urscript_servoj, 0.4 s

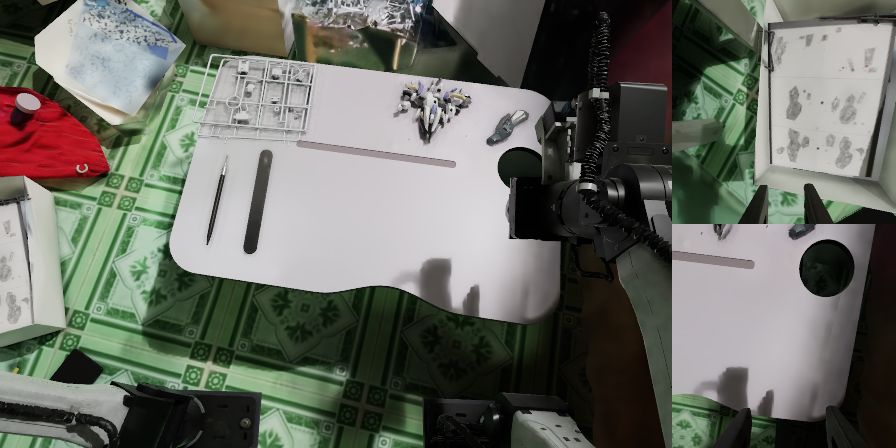R joints -2 71 65 -64 -1 -2, 266 -227 168, 33 0 -94, 0 -100 0, 47. L joints 74 126 86 -23 12 53, 176 700 7, 32 37 -87, 35 -90 -26, 23. Camera 57 -1 716, 32 2 -95, 3 -100 -1
servoj([-0.0297, 1.2389, 1.1259, -1.1177, -0.0124, -0.0335]) # right
rq_move(129) # right
servoj([1.2853, 2.1912, 1.4995, -0.4058, 0.2047, 0.9285]) # left
rq_move(194) # left

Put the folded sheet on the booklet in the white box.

rq_move(125) # right
servoj([1.2846, 2.1343, 1.4790, -0.4499, 0.2111, 0.9248]) # left
rq_move(191) # left
